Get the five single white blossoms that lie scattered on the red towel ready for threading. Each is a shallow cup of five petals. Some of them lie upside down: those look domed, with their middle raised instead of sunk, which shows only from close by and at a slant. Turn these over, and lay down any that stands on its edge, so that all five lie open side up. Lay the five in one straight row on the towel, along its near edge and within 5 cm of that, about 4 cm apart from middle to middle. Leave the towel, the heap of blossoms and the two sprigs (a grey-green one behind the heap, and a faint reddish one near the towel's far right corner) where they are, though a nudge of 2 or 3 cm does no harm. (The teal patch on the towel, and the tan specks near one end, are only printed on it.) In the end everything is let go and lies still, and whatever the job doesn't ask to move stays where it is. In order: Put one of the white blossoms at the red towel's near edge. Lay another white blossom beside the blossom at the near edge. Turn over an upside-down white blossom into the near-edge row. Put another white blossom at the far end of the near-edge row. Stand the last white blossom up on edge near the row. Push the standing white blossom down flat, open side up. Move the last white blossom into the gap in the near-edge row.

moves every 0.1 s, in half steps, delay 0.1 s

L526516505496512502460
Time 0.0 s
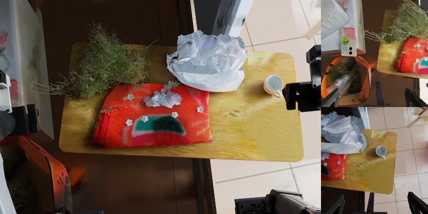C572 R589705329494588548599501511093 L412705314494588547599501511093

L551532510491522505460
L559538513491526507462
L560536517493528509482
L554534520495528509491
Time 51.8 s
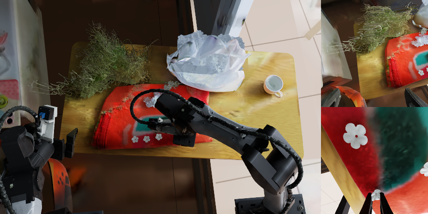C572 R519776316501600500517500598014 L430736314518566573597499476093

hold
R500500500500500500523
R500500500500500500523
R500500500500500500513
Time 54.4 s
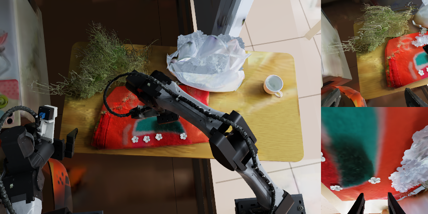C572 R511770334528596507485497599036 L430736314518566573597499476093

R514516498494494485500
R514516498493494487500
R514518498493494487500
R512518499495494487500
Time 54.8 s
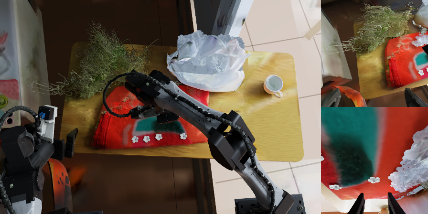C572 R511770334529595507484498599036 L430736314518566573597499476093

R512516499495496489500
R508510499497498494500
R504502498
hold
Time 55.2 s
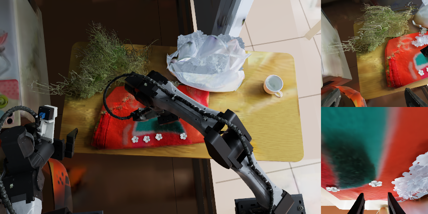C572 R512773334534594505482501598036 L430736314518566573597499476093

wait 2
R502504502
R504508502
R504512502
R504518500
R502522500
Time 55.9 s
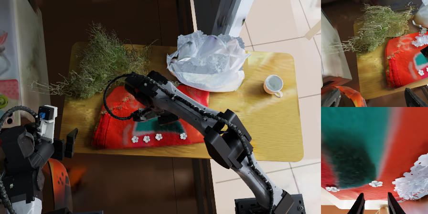C572 R513773334534594505481501598036 L430736314518566573597499476093

R502520502
R500514504
R500510504
R500510502
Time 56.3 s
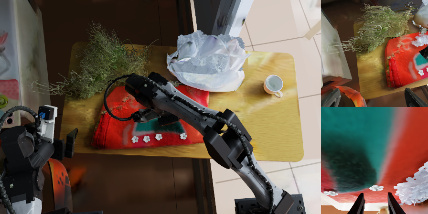C572 R513775334534594505481501598036 L430736314518566573597499476093

R502510500
R502508500
hold
R498498502
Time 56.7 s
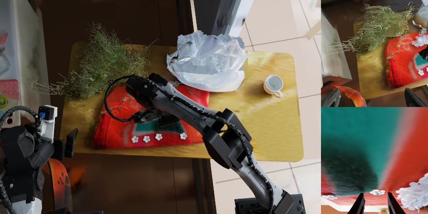C572 R513777333534594505481501598036 L430736314518566573597499476093

R498496502
R498496500
R500496500
R500496500
R500496500
R500496500
R500496498
R500496500
R500496500
R500496500
hold
R500496500
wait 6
R500500498
R500504498
R500508498
R500510500
R500512500
R500516500
R500516500
R500518500
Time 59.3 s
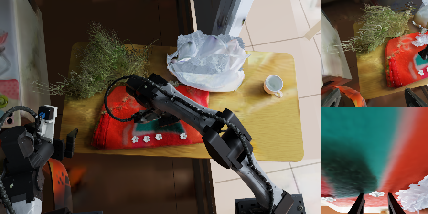C572 R513777333534594506481501598036 L430736314518566573597499476093

R500518500
R500500500
hold
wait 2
R500502500500500500474
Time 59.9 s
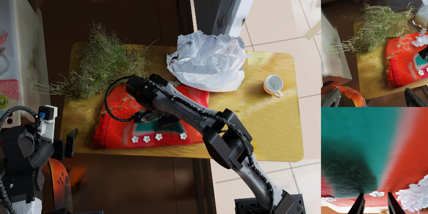C572 R513777333534594506481501598036 L430736314518566573597499476093

R500502500500500500474
R500504500500500500487
hold
hold
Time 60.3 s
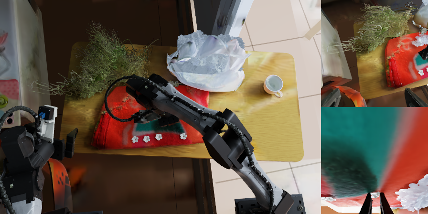C572 R513777334534594506481501598014 L430736314518566573597499476093

hold
R500484500500500500506
R500466500
R498452500503506506500
R496440502510510515500
R496438500515518526500
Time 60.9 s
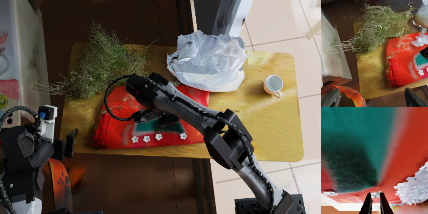C572 R513774334533594506482500598014 L430736314518566573597499476093

R496442500520526535500
R492460503523530541500
R485480508527532545500
R478490512527534547500
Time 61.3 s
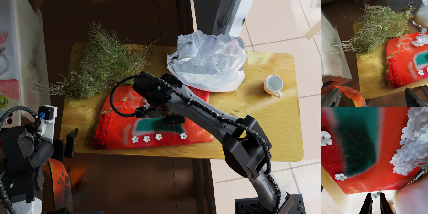C572 R515764332522597513491489599014 L430736314518566573597499476093

R470490515528534552500
R466486518530534554500
R464484518532536554500
R464484518532536554500
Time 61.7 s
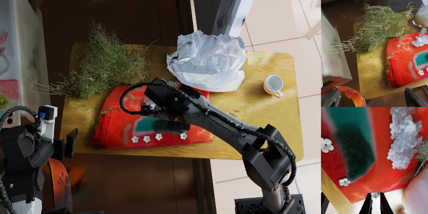C572 R516763330506597522508478597014 L430736314518566573597499476093

R462486518532536556500
R460488515532534556500
R458488515532534556500
R454484515534532556500
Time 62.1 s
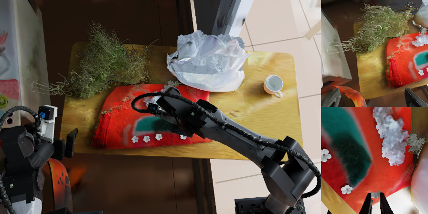C572 R517764328492594533529470591014 L430736314518566573597499476093

R454480515533532558500
R458476515535534559500
R460472517537536559500
R460468515537538559500
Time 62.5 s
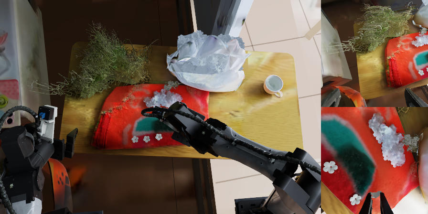C572 R515765325480588544544468584014 L430736314518566573597499476093

R460466515537538559500
R462462514539538559500
R465460510539540561500
R464460498539540561500
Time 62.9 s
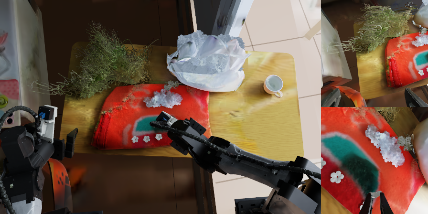C572 R514766322471576558561468573014 L430736314518566573597499476093

R465458488539540563500
R469462490539542565500
R476468499539542565500
R482480512537544565500
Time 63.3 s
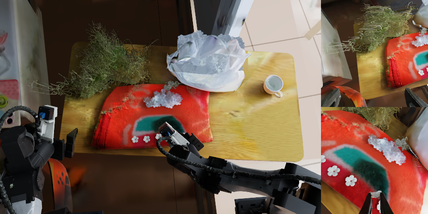C572 R510766316466559573577473558014 L430736314518566573597499476093

R488490515535544565500
R490492515534542567500
R490488515536542569500
R492486515529532558500
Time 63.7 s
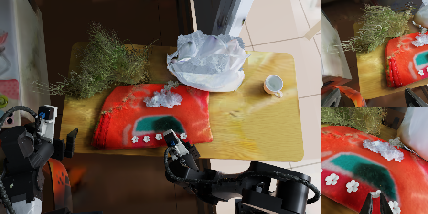C572 R509771315469542585589481542014 L430736314518566573597499476093

R494482515521524547500
R496478514514516538500
R497482510511512529500
R499496508508510521500
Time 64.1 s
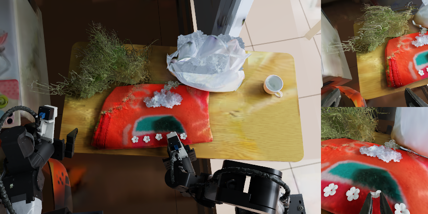C572 R508772316471530591594492533014 L430736314518566573597499476093

R501504506506508517500
R502506504504506515500
R500504504504506515500
R500502504504506515500
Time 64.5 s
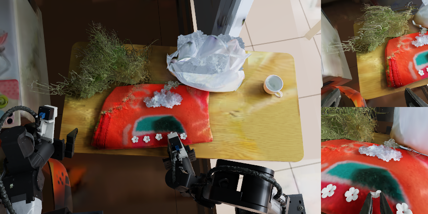C572 R508774317471528591595493532013 L430736314518566573597499476093

R500500504505506513500
R502498504505506513500
R500494504505506513500
R500494504505506513500
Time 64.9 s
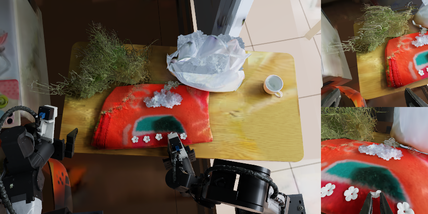C572 R508775317471528592595494532013 L430736314518566573597499476093

R502494504503506510500
R502496502503506510500
R500494502503504510500
R498496502503504508500
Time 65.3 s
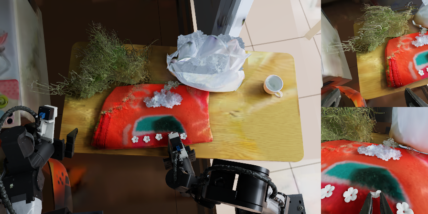C572 R508775317472527592595496530013 L430736314518566573597499476093

R498494502501502506500
R496494500
R496496500
R496496500
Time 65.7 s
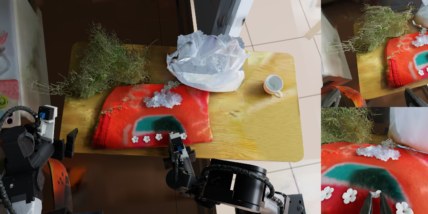C572 R509775317473525593596498529013 L430736314518566573597499476093

R496496502
R498496502
hold
hold
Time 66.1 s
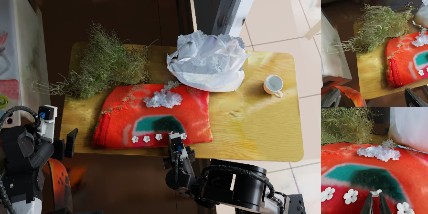C572 R508774317472525593596499529012 L430736314518566573597499476093

hold
R500482500496498500500
R500468500492498497500
R500456500486498496500
R502462498481498494500
R508484497475498487540
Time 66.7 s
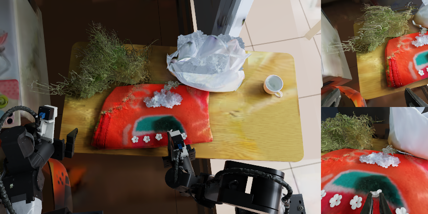C572 R507767317472526592596502529012 L430736314518566573597499476093

R516504498472498483540
R525514497470496478540
R529512497468496480540
R532500498470496482534
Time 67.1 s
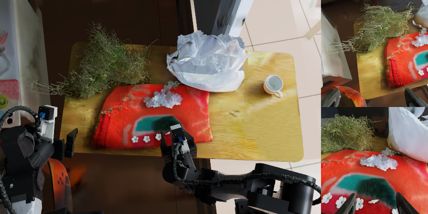C572 R509762317473536589596502528069 L430736314518566573597499476093

R532492500470496484514
R540494499470496484500
R548500500470496484500
R566490500470496484500
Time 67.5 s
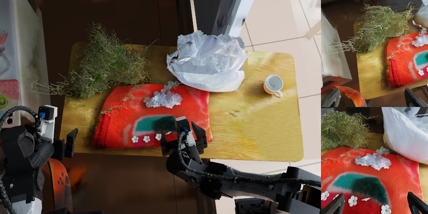C572 R514757319475547585596501528093 L430736314518566573597499476093

R580474503469494486500
R574472503473494489500
R557482497477492489500
R539504491480488485500
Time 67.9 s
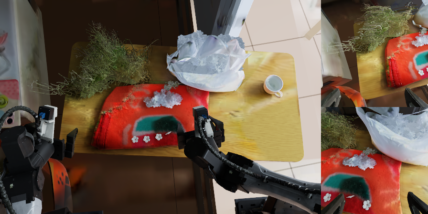C572 R526750322477555580597503525093 L430736314518566573597499476093

R531516490482488484500
R525510493485490488500
R519502494489492493500
R515498496491492495500
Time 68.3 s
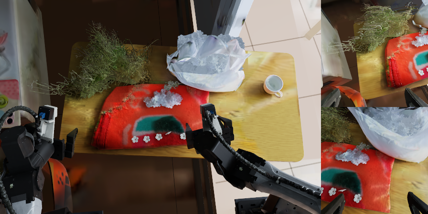C572 R532750321479561576596500527093 L430736314518566573597499476093

R512496497492494497500
R512492499494494497500
R512492501494494497500
R506492501496494500500
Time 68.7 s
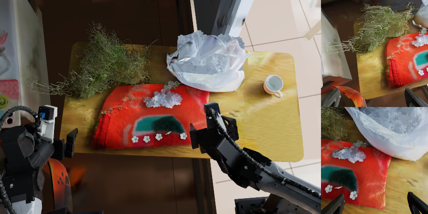C572 R535750321479564574596499527093 L430736314518566573597499476093

R500494498496494500500
R494496497496494500500
R494498497
R494496499
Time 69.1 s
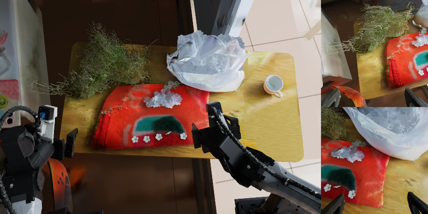C572 R536749321479565574596499528093 L430736314518566573597499476093

R494496499
R496498500
hold
hold
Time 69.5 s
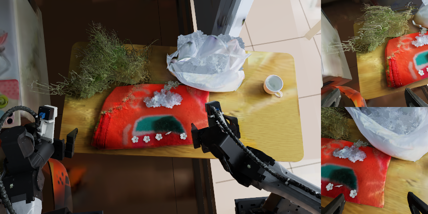C572 R535749321478565573596500530093 L430736314518566573597499476093

hold
hold
hold
R475512505491490493460
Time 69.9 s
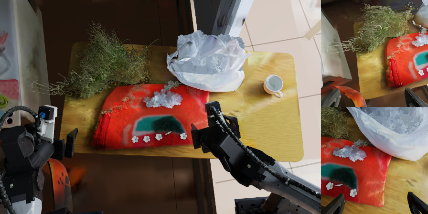C572 R535749321478565572595500530093 L430736314518566573597499476093

R449522508482482484460
R426534509472472479462
R423544505469468476483
R426550495465466474491
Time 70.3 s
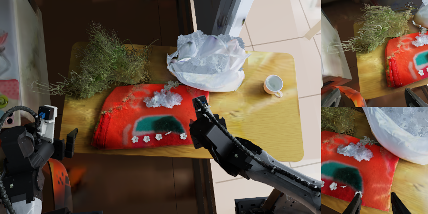C572 R528751324477571566593496536045 L430736314518566573597499476093

R430554494463464471500
R433558490463464471500
R439562487461462471500
R450562482461462469500
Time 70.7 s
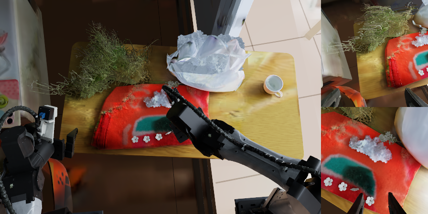C572 R514757327477585548584492553037 L430736314518566573597499476093

R460560481461464469500
R481546478471472476500
R491544475469474476500
R497544475469474474500
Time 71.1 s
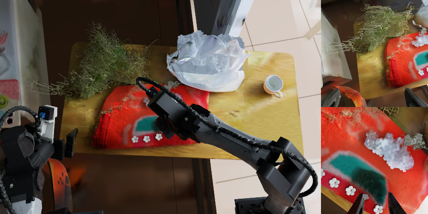C572 R505763327480592534575492566037 L430736314518566573597499476093

R494540483473478477500
R500544480473476477500
R509542475471478476500
R509538477471478476500
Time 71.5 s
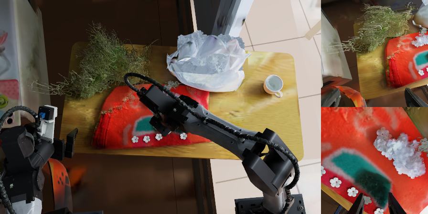C572 R502766327486597521566493575037 L430736314518566573597499476093

R511534479476482479500
R513534477474482479500
R515536476473480477500
R513538477469478474500
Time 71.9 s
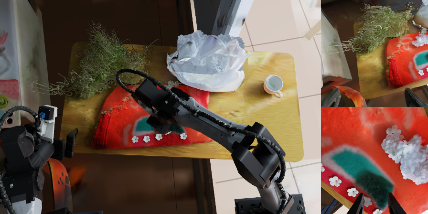C572 R501768328491599512558495581037 L430736314518566573597499476093

R517536476474484479500
R523530473478488483500
R526522471484494486500
R521518476487496488500
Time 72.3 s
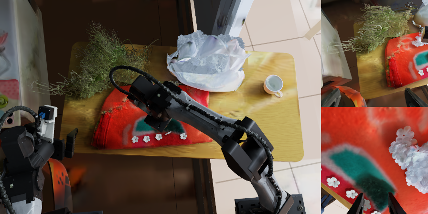C572 R500771327496600505552498585037 L430736314518566573597499476093

R516518480489498491500
R514518482489498493500
R512516485491500493500
R507514489493500495500
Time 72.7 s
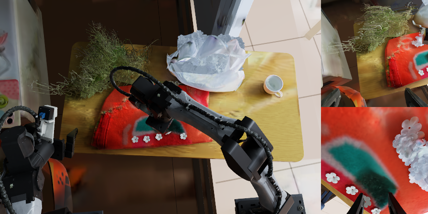C572 R502772326499600502551499586037 L430736314518566573597499476093

R505508493
hold
hold
hold
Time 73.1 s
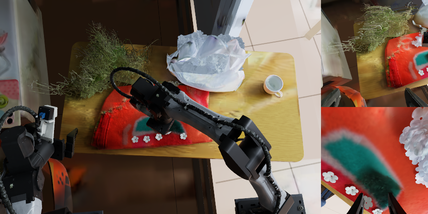C572 R503773325501600499551501586037 L430736314518566573597499476093

hold
R508504487502500500475
R515508474502500500475
R521508462502500500487
R516492464505502505500
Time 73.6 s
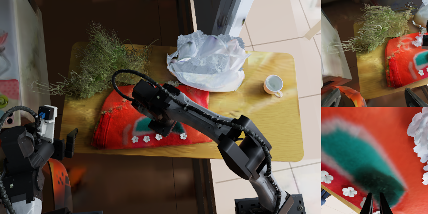C572 R505777322503600497551501586013 L430736314518566573597499476093

R501478478509502509500
R499480478507500507500
R496482483507502507500
R500484482505502505500
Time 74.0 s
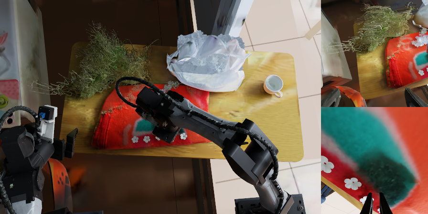C572 R508776318503600497551501586012 L430736314518566573597499476093

R500482482505502505500
R500480484507502507500
R499476488507502507524
R497470494507502507524
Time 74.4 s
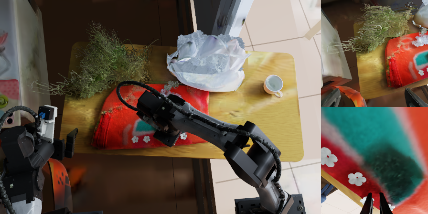C572 R509776315503600497551501586018 L430736314518566573597499476093

R492472499507502507513
R494476499505500505500
R494480497505500505500
R494480497505500505500
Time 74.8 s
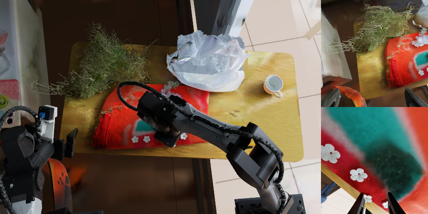C572 R509775315503600497551501586036 L430736314518566573597499476093

R494480497505500505500
R494478497505500505500
R496482500505500505500
R498488500
hold
R504506500
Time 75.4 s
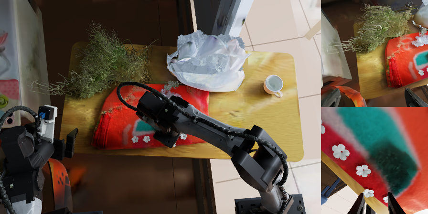C572 R508772315500600500551500586036 L430736314518566573597499476093

R502508498
R500506500
hold
hold
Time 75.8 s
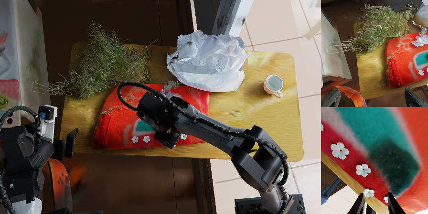C572 R508773315500600499551500586036 L430736314518566573597499476093

hold
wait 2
R505492493498504498500
R508482483498508498500
R511488479498510498500
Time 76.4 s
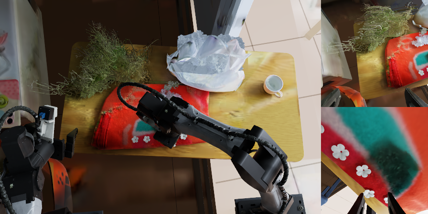C572 R508773315500600500551500586036 L430736314518566573597499476093

R513492477500508500500
R512498481500508500500
R508500487500506500500
R501500490502506502500
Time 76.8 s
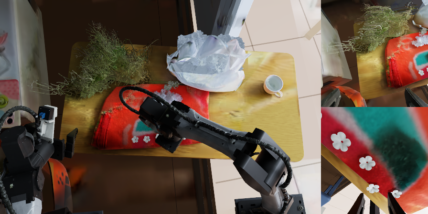C572 R510773311502600498555501584036 L430736314518566573597499476093

R499500494502506504500
R500496496
R496492502
R496488504
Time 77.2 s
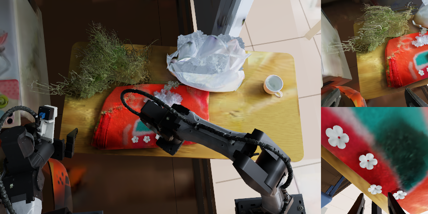C572 R510775309502600498557500582036 L430736314518566573597499476093

R496488502
R498488502
R498490502
R498490502
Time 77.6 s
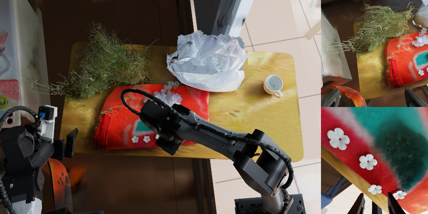C572 R510774310501600499557500582036 L430736314518566573597499476093

R500496500
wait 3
R500506500
R500512498
R500514496
